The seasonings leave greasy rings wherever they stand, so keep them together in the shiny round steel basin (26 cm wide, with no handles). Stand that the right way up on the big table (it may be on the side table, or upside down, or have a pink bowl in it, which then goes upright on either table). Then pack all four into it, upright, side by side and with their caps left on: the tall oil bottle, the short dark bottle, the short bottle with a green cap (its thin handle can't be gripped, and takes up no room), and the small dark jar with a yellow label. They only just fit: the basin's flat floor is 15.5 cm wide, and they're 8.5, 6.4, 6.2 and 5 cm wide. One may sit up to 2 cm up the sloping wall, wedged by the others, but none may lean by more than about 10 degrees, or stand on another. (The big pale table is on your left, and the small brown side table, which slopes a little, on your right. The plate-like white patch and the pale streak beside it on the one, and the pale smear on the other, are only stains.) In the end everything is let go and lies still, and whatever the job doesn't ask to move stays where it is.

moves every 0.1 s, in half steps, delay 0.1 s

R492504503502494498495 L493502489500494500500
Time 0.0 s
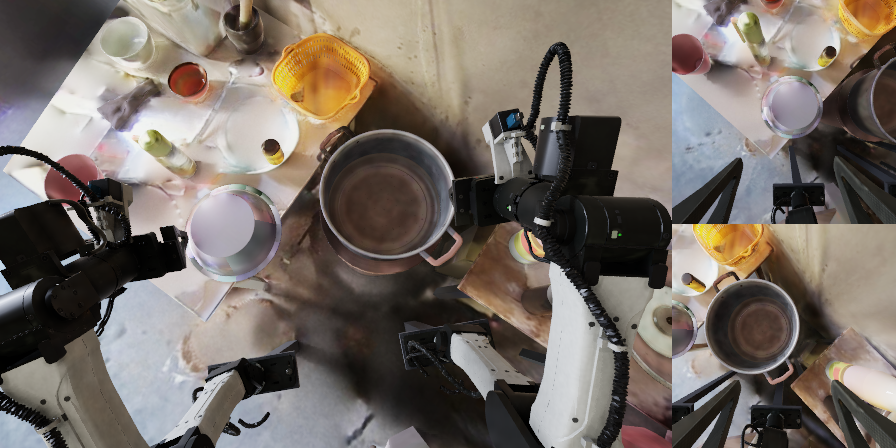C575 R549631301491588547599501517094 L415633280494589546599499515094

R482506504502488496495 L484504480502486500500
R459516512507474491492 L462510452504468502500
R440516520515462485494 L444508428508450505500
R419522525522448480492 L423502404511434509500
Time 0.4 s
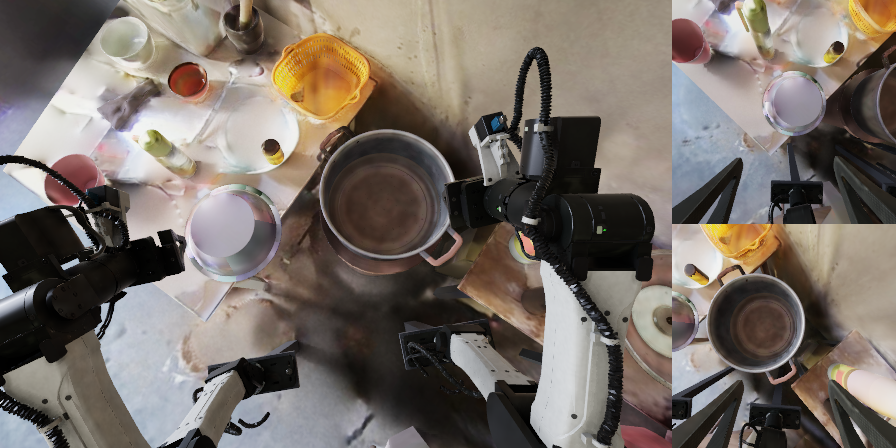C575 R545634301489589544597500525087 L412636276491590543597498524094

R409518528530440477495 L410500391515422511500
R399514527538434475492 L400506386513416513500
R395512528540432476494 L400510386513414513500
R391510522544432478492 L407508399511422513500
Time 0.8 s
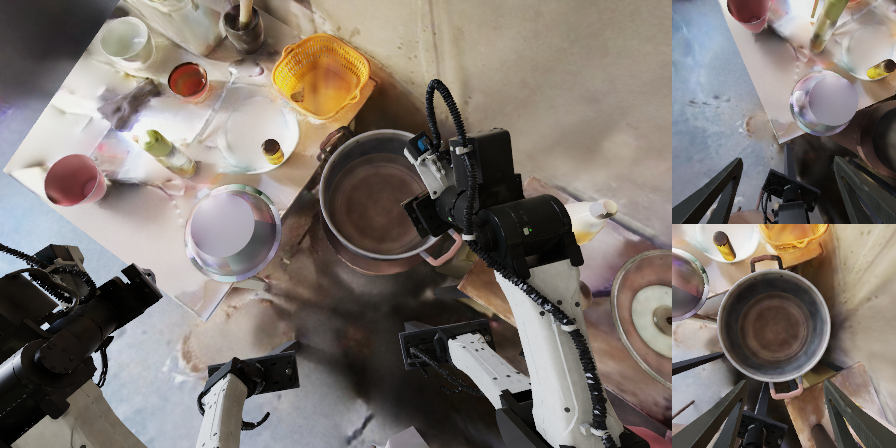C575 R528642301482588544582489557077 L399639258472588539580499560094

R390508520546434482494 L416506410511430513500
R387508509548434484492 L436498436509448513500
R383502503549432489494 L452494455509462513500
R380502495549432491492 L470488477507480513500
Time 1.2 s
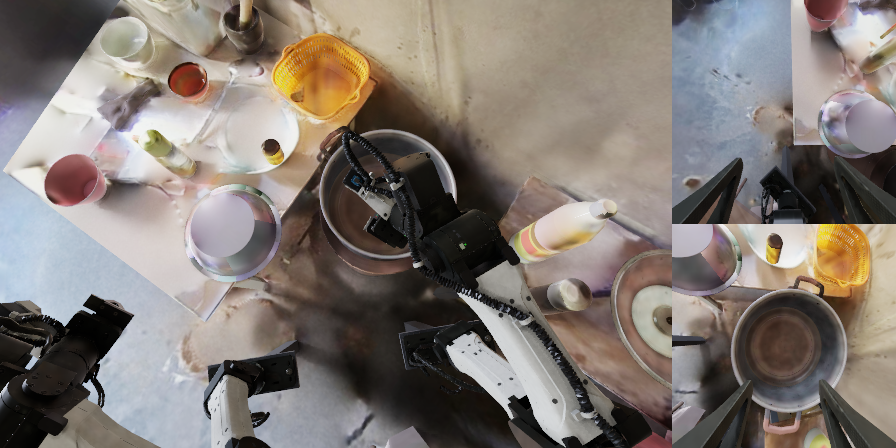C575 R510650300472584547552473581067 L387642244458586528554499584094

R377500488551432495494 L483488488505488511500
R376500476551432497492 L490486495503494510500
R374500470550432501494 L492488495503494508500
R375498460550432503492 L492488495503496508500
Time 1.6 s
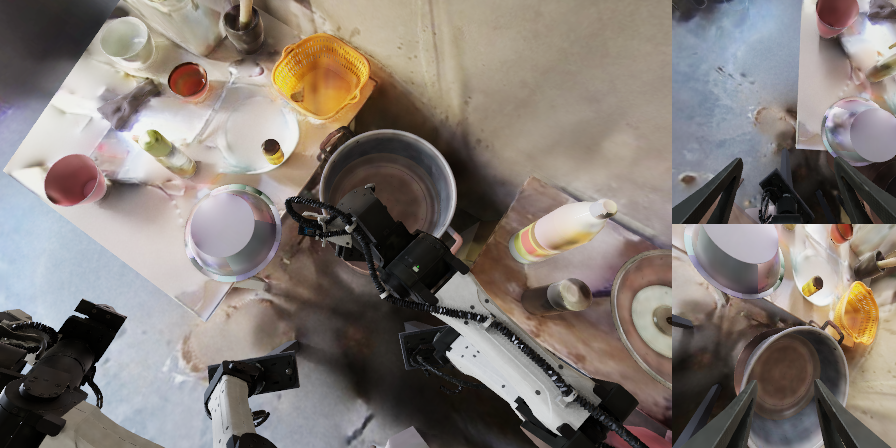C575 R491657294458578546515457589058 L385642242456586527549498587094

R374500454550432505494 L494488495503496508500
R375504442548432506492 L494488495503496508500
R376510434547432508494 L494488495503496508500
R386516431547438510500 L494488495503496508500
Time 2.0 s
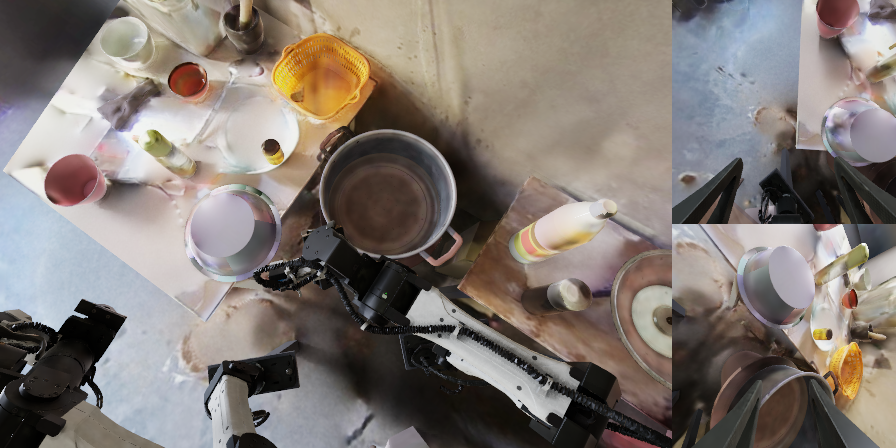C575 R473662282442571539481441579048 L385642242456586527549498587094

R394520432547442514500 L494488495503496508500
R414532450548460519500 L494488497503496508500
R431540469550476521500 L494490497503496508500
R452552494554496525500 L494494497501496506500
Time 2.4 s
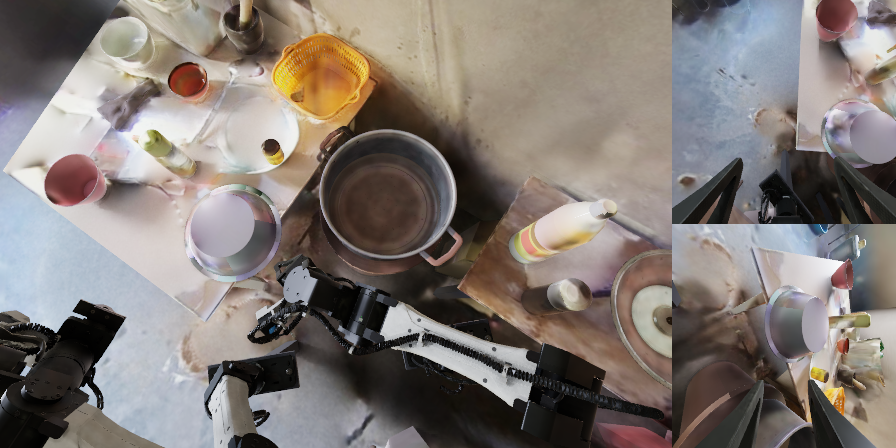C575 R460673269431565531459429557046 L385641242454584527549498587094

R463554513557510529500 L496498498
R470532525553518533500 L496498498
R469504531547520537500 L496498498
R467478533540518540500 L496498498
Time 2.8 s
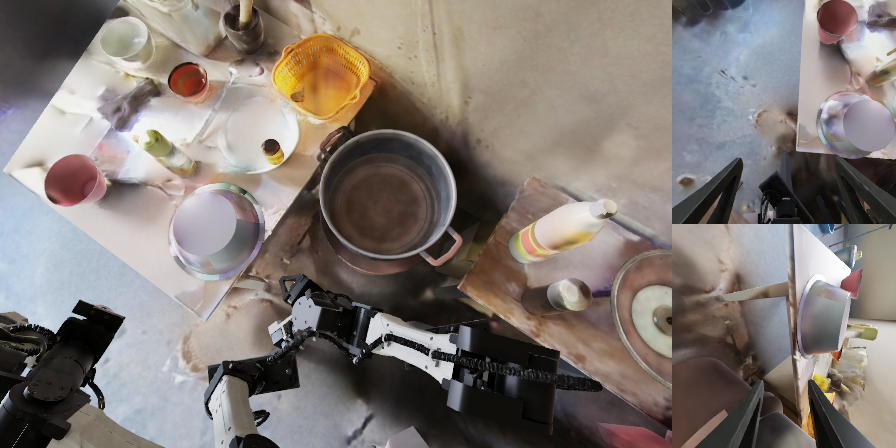C575 R459693266430558542457419540046 L384641242453584527548499588094

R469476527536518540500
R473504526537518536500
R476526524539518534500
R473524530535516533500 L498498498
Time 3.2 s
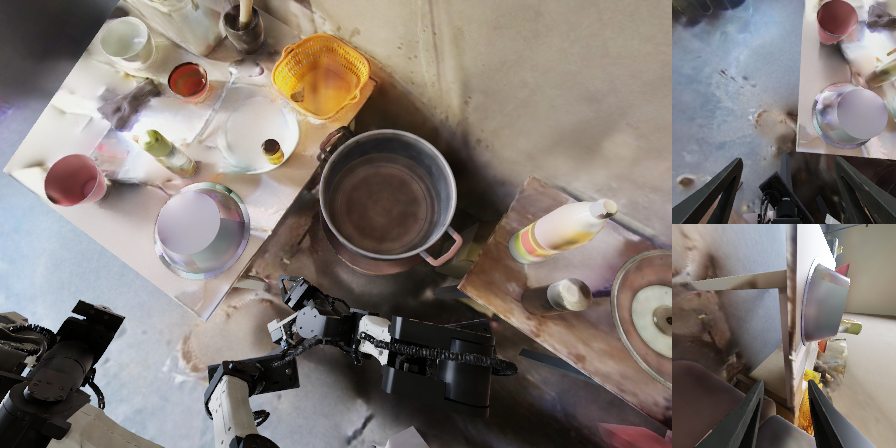C575 R456701268429545554465410528046 L384641242453584527548499588094

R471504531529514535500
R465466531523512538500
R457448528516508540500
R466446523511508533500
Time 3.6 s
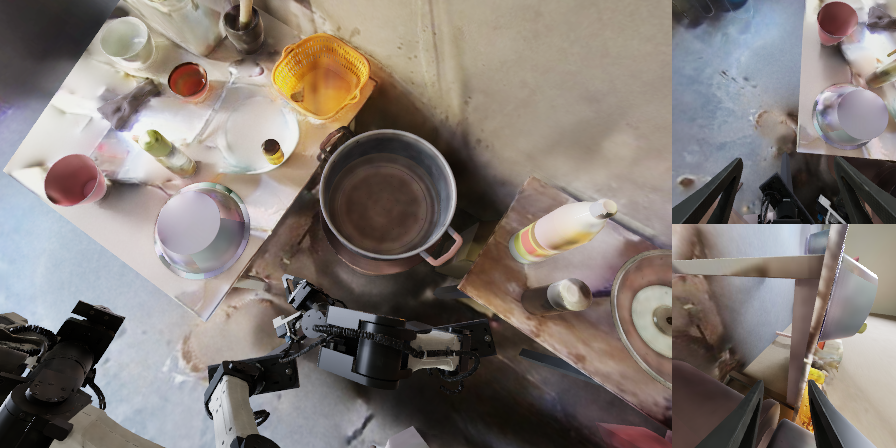C575 R455711270429536561468407518046 L384641242452583527548499588094

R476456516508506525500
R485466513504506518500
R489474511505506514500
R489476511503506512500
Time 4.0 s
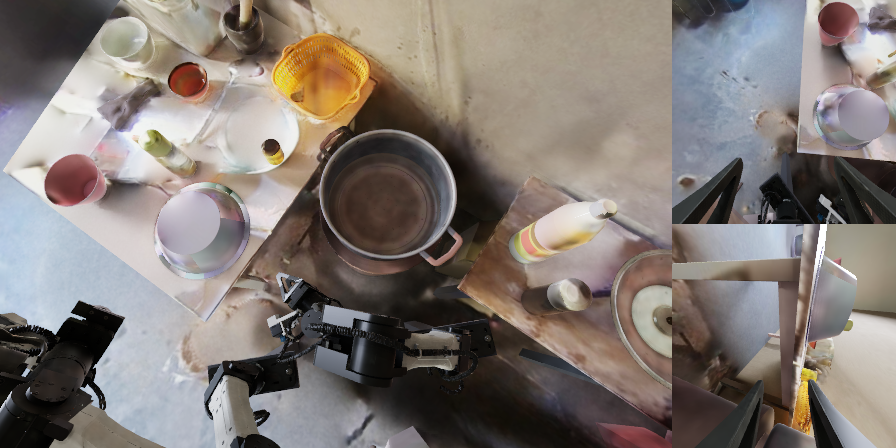C575 R452708271427530561475405516046 L384641242451583527547499588094

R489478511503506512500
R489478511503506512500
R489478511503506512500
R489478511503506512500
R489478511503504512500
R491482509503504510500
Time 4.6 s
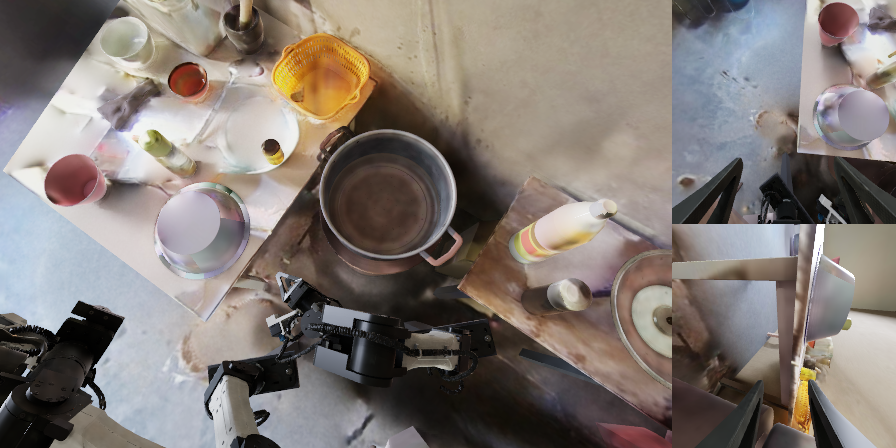C575 R452707271427528562477404516046 L384641242451583527547499588094

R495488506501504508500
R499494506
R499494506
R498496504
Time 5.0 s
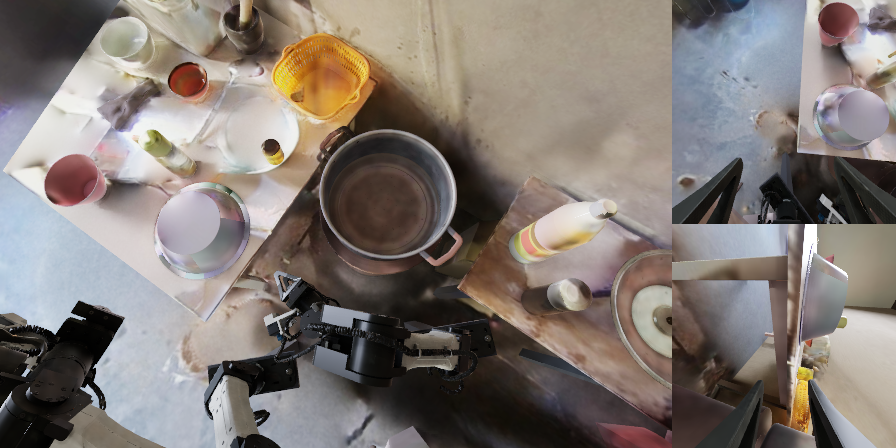C575 R451706272427526563479403515046 L384641242451583527547499588094

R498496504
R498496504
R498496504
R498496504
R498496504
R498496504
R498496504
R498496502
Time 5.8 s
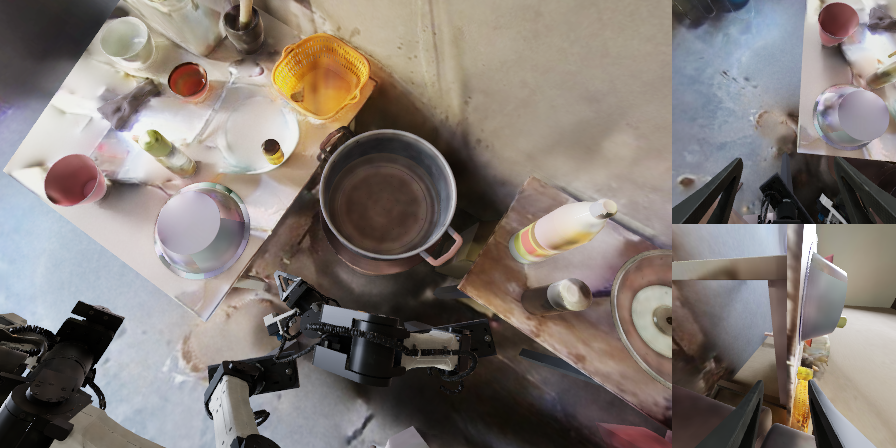C575 R451706272427525563480403515046 L384641242451583527547499588094

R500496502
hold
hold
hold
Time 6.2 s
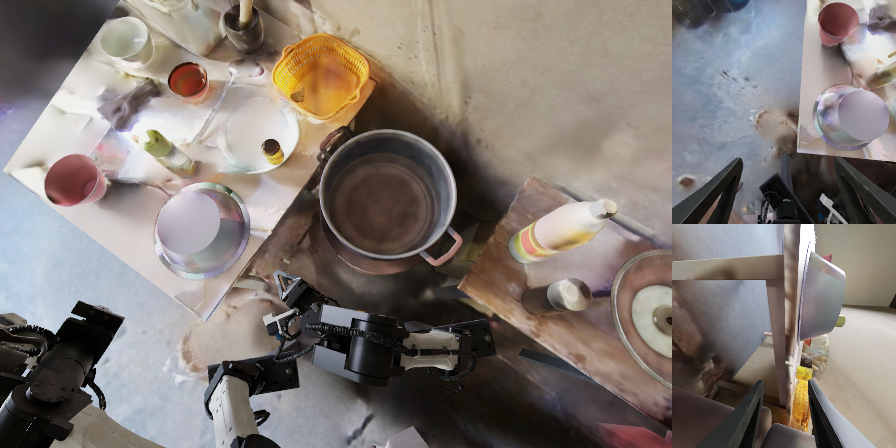C575 R451705272427524564481403515046 L384641242451583527547499588094

hold
L497508514500498496500
L494514526499496494500
L482536559499492486500
L472556584498486478500
L459578613497476472500
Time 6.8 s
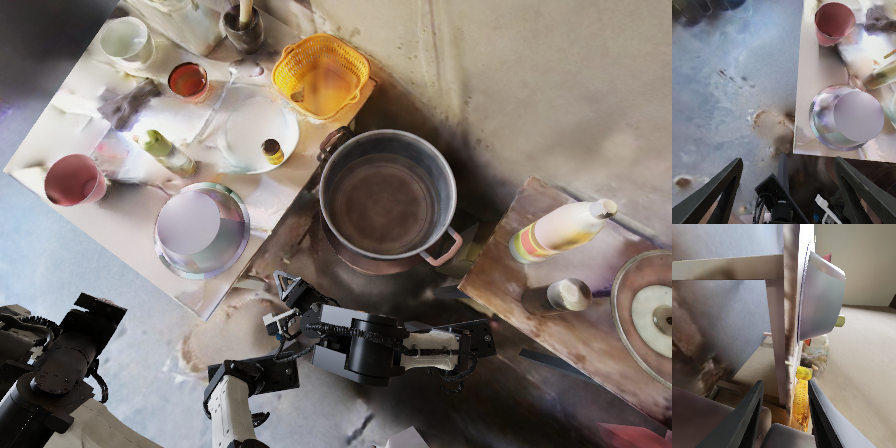C575 R451705272427524564481403515046 L384642247454584527547497588094

L452588628497470470500
L449584638499466472500
L445566641504462476500
L442558645506462476500
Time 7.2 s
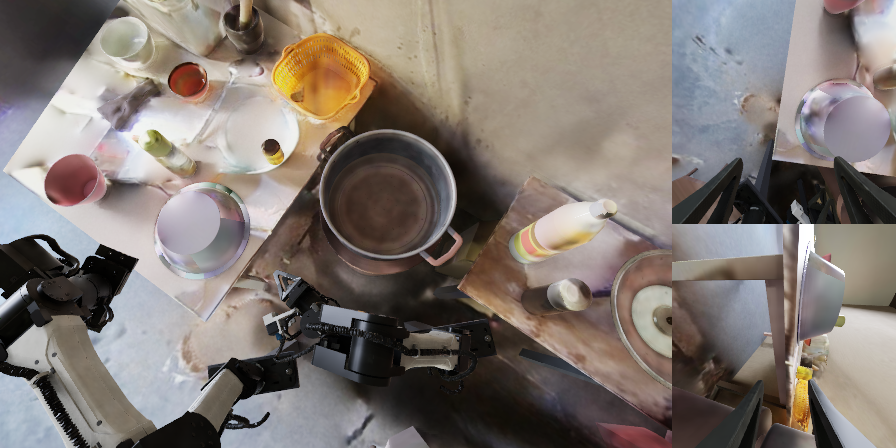C575 R451705272427524564481403515046 L379660267471594517538495592094

L448566646504464474500
L457578641503466470500
L467586636501470468500
L482584609501476470500
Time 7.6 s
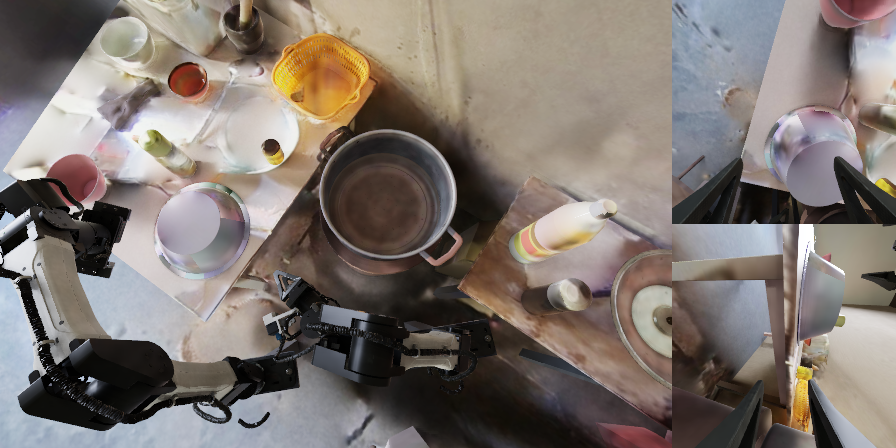C575 R451705272427524564481403515046 L369672290478597513521492597094

L497582580499480470500
L512564539498488476500
L516548520498492482500
L519530508497496486500
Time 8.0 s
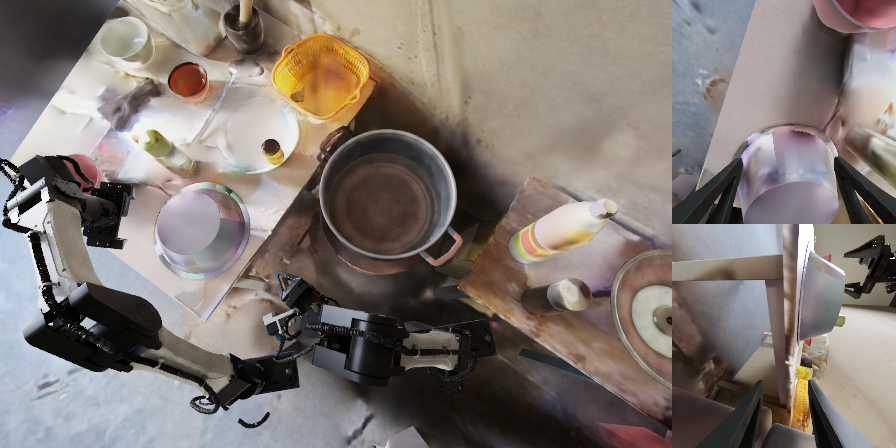C575 R451705272427524564481403515046 L365683303485598513511489599094

L520526506497500488500
L520526504495502487500
L520526504495502487500
L520526502495502487500
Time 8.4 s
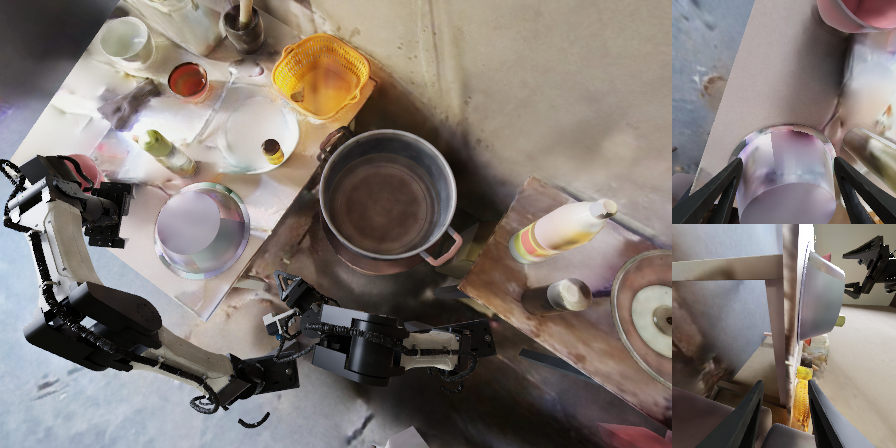C575 R451705272427524564481403515046 L365683303485598513509488599094

L518526502495502487500
L518526502495502487500
L518526502495502487500
L518526502495502487500
L518526502495502487500
L518526502495502487500
L516522501495502489500
L514514499495502491500
L508502499
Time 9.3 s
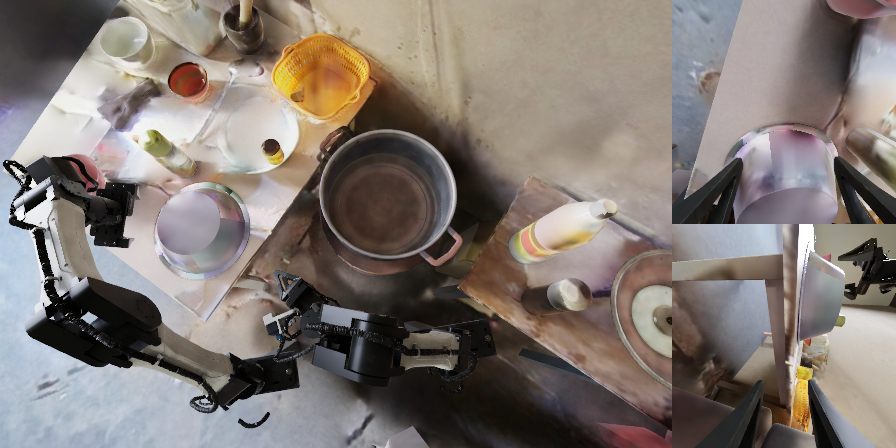C575 R451705272427524564481403515046 L366687304489599513509488599094

L504496498
L504494498
L504494498
L502494498
L502494498
L504494498
L504496496
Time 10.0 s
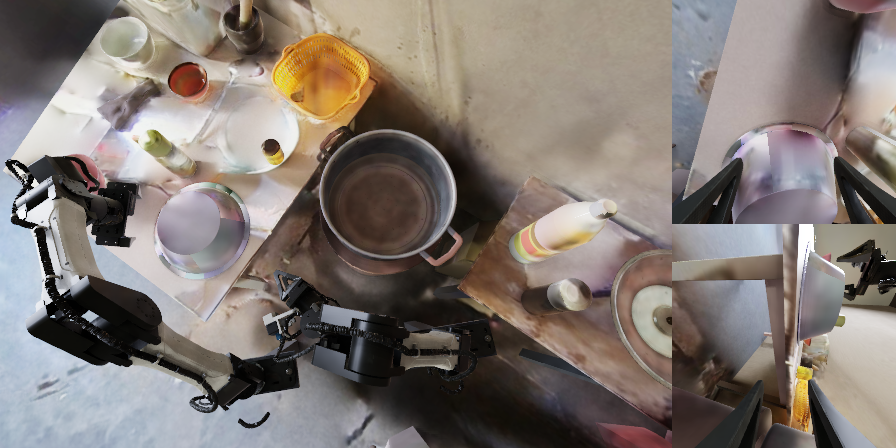C575 R451705272427524564481403515046 L366687304489599513509488599094

L504496496
L504496496
L504496496
L504504496
L506512497
L508534497
L510554497
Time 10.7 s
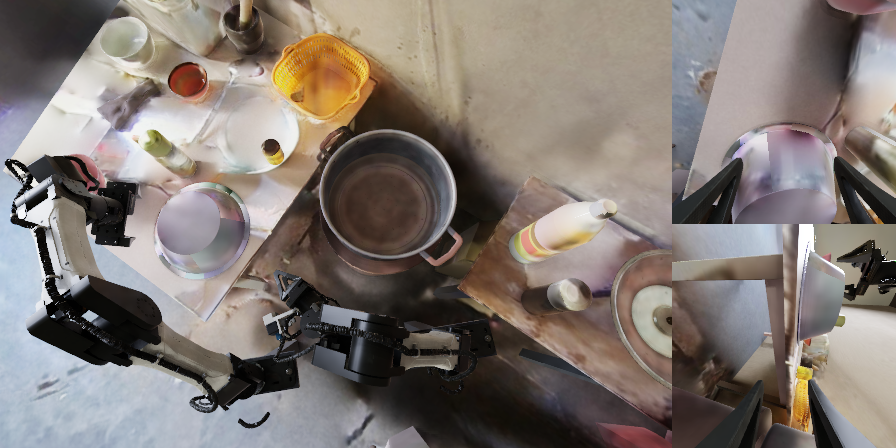C575 R451705272427524564481403515046 L366687304489599513509488599094

L519572494
L520578498
L530562503
L538544506506500505500
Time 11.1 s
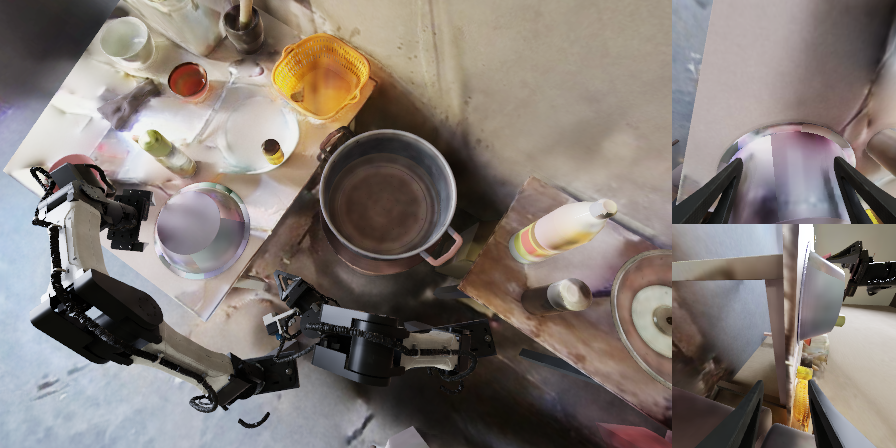C575 R451705272427524564481403515046 L371697302493599509509492599094

L550520507507498507500
L558498503507498507500
L571482497506498505500
L571474497507498507500
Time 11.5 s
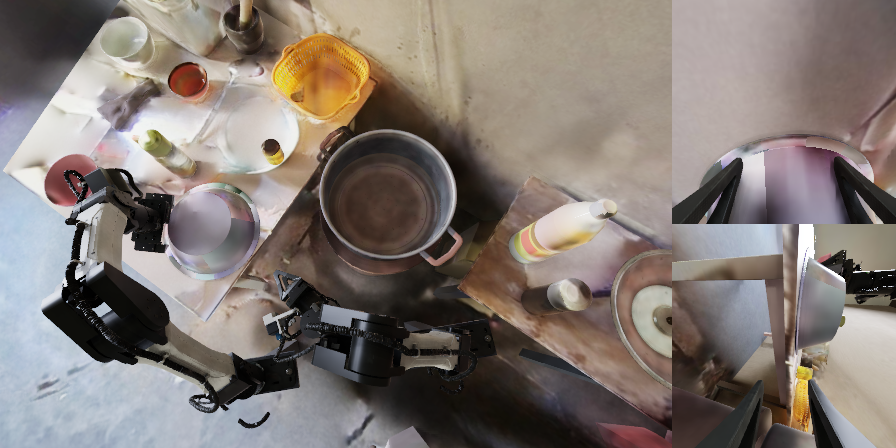C575 R451705272427524564481403515046 L379704303493599509510492599094

L561472496507496507500
L553474495507496507500
L533476495507496507500
L521478492507496507500
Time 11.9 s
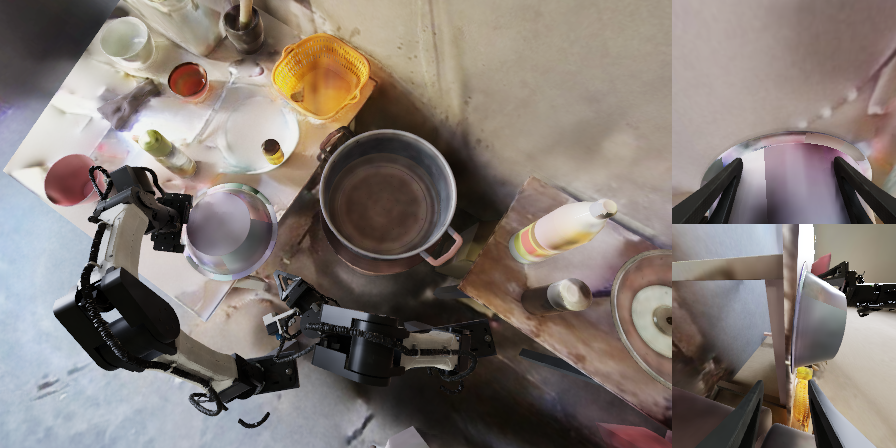C575 R451705272427524564481403515046 L391703302494599509511492599094

L503466494505496507500
L492456495505496507500
L476424498505498507500
L464390501507498509500
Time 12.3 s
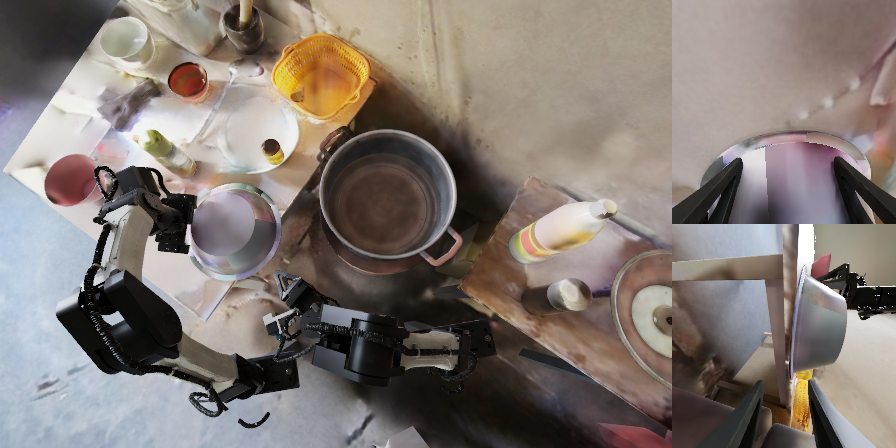C575 R451705272427524564481403515046 L392703302494599509510491599094

L451358483507502511500
L446350453505506513500
L449356405502516518500
L454366373502524524500
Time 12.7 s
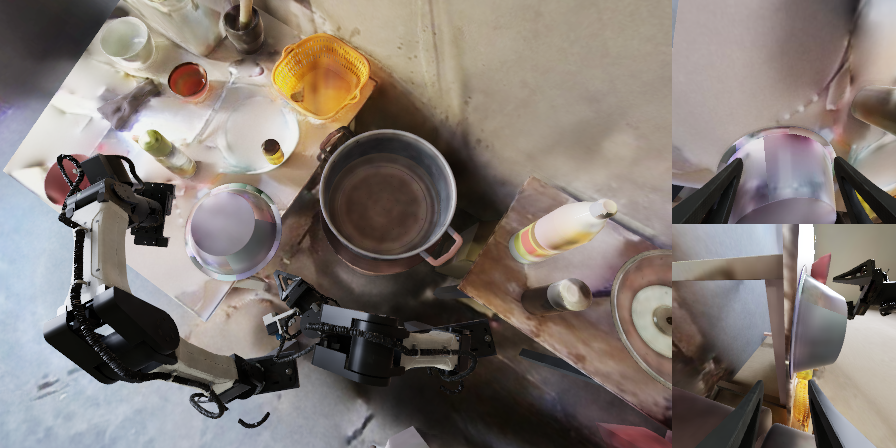C575 R451705272427524564481403515046 L385686303490598515510486598094

L464376350503532532500
L471392335501536536500
L482402332496538540500
L487406336494542542500
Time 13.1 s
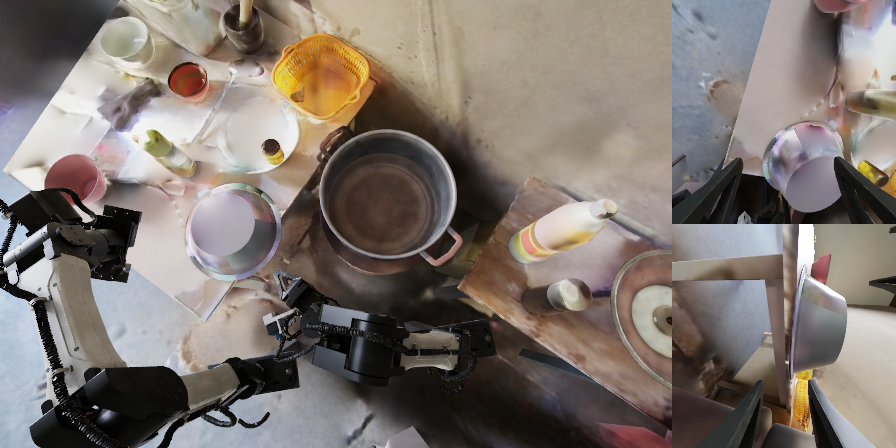C575 R451705272427524564481403515046 L379667283478595523522481596094

L503406342492544543500
L515406343492546543500
L529414360490544541500
L538426377489544535500
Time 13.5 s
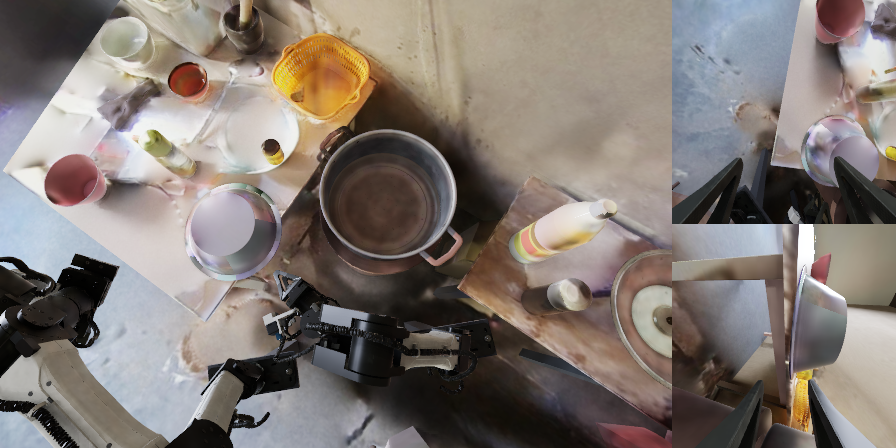C575 R451705272427524564481403515046 L376650258462588528539488591094

L538452415488540525500
L533472443488534517500
L526484476493526511500
L519486490497520508500
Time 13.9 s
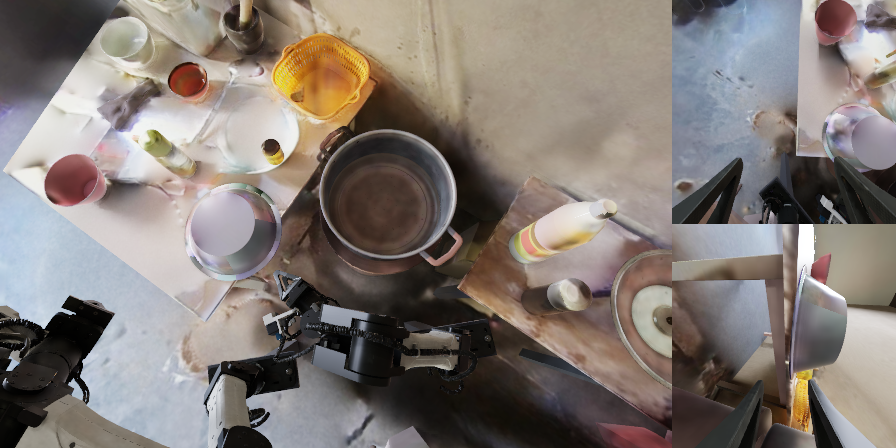C575 R451705272427524564481403515046 L380642244456585529552497586094

L513486495501512508500
L509484495503508508500
L508484497503506508500
L507484495503504508500
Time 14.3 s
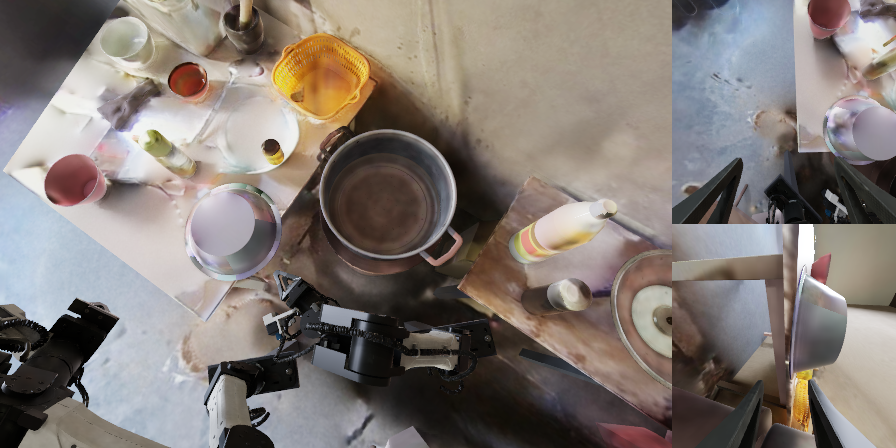C575 R451705272427524564481403515046 L381643243458585531556498583094

L507484495503504508500
L507484495503504508500
L507484495503502510500
L507484495503502508500
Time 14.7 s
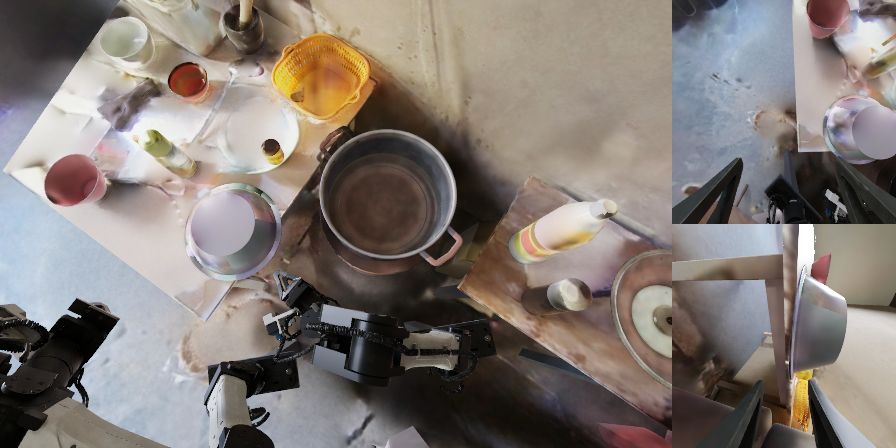C575 R451705272427524564481403515046 L381643243458585531557498582094

L507484495503502508500
L507484495503502508500
L507484495503502510500
L507484495503502510500
L504486496503502508500
L502490496501502506500
L500492496
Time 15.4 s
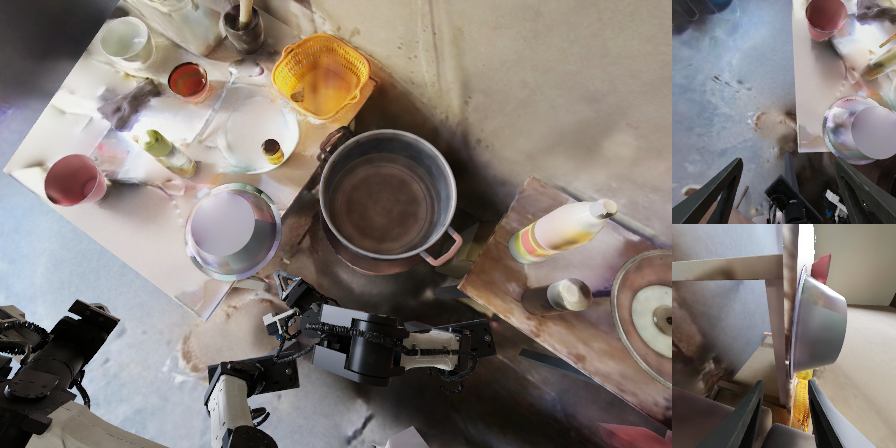C575 R451705272427524564481403515046 L382641243457584532557498582094

L500492498
L500492498
L502492498
L502492498
L502492498
L502492498
L502492498
L502492498
L500494498
L498496498
hold
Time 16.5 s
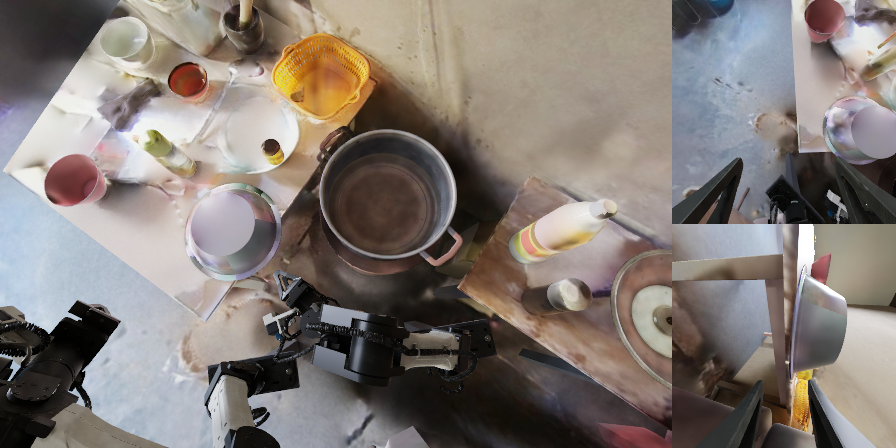C575 R451705272427524564481403515046 L382641243456584532558499582094

hold
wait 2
R495500506
R491502509
R482504518502500500500
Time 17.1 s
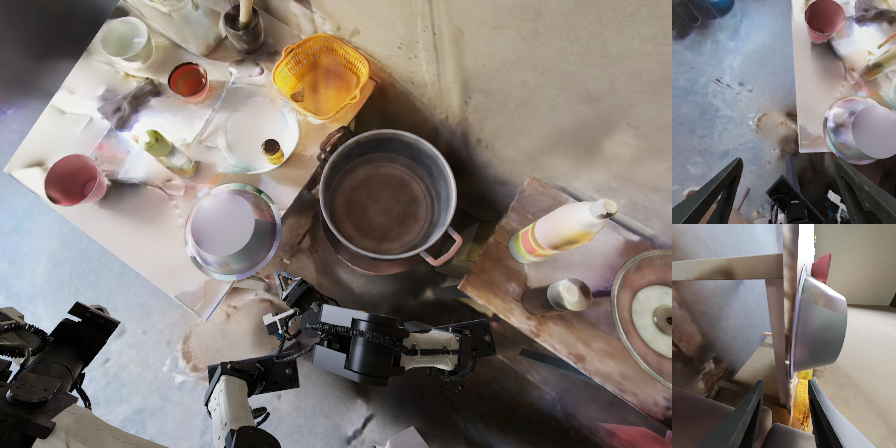C575 R451705272427524564481403515046 L382640243455584532558499582094

R470506525
R459508528504498502500
R457510526
R462514517504494500500
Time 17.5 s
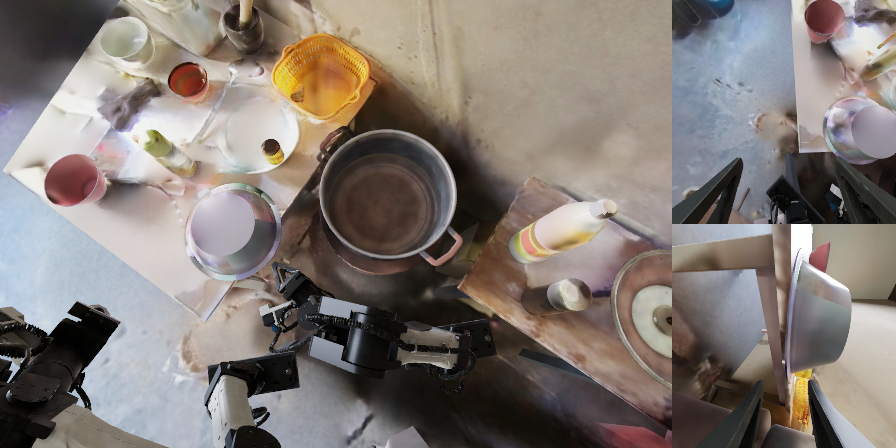C575 R449705278429522567484402515046 L382640243455584532558499582094

R467512509502492498500
R469512505502492498500
R469508505502492500500
R469510505502492500500
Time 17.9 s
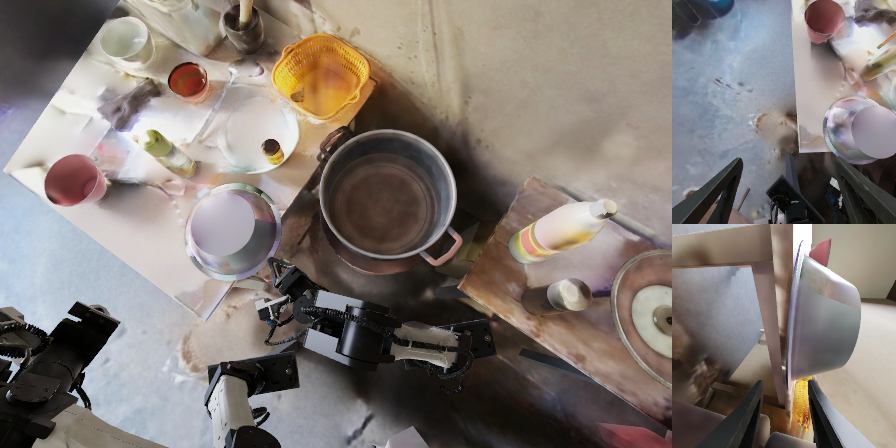C575 R446706281429521568485402514046 L382640243455584532558499582094

R469510505502492500500
R472508503502492500500
R472506503502492500500
R476506500502492500500
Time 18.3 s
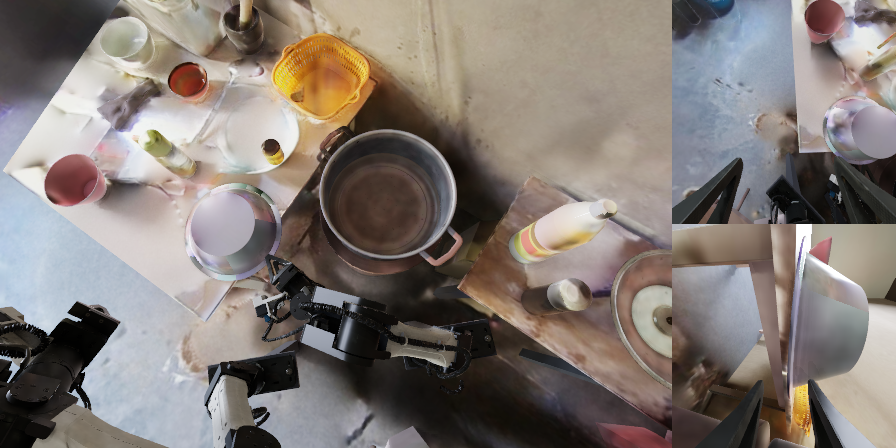C575 R444707282429520568486402513046 L382640243455583532558499582094

R478504498502492498500
R480504494502492498500
R480504494502492498500
R482504494502492500500
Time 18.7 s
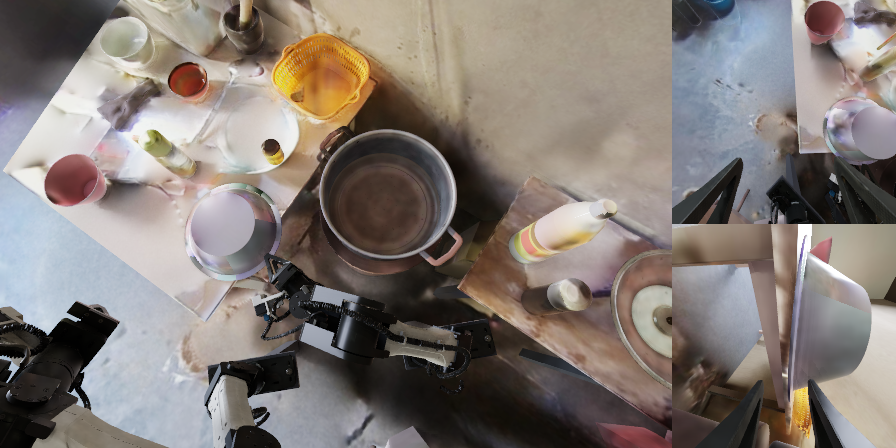C575 R444707283429520568485402513046 L382640243455583532558499582094

R482502494500492500500
R482502494500492500500
R482500496502494500500
R482500496502494500500
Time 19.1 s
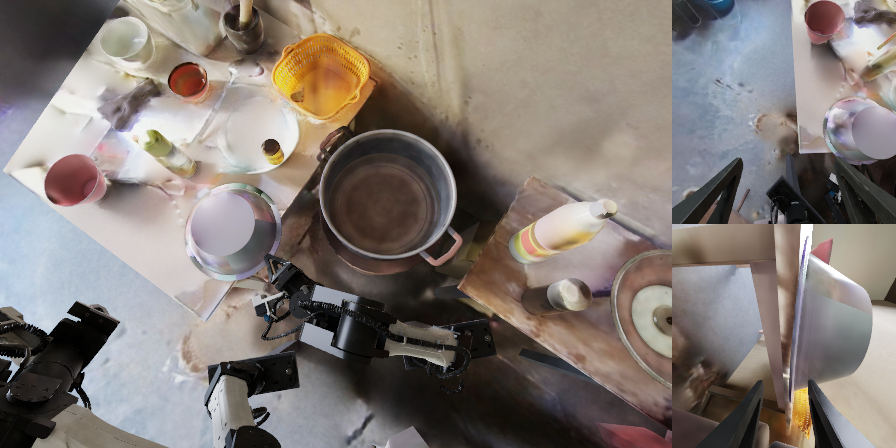C575 R444708283429520567485402513046 L382640243455583532558499582094

R482500496502494500500
R482500496502494500500
R482500496500494500500
R482500496500494500500
R484502495
R488504495
R488504495
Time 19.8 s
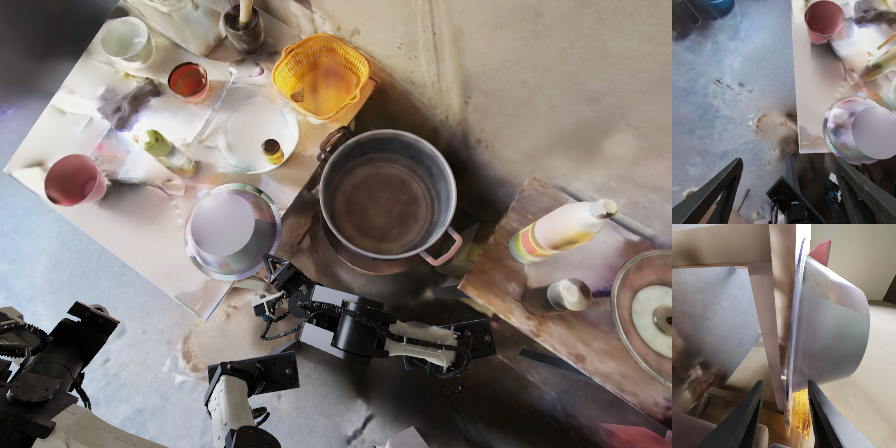C575 R443707283428519567485402513046 L382640243455583532558499582094

R488506495
R488506495
R488506495
R488504495
R488506495
R490506495
R492508495
R492508497
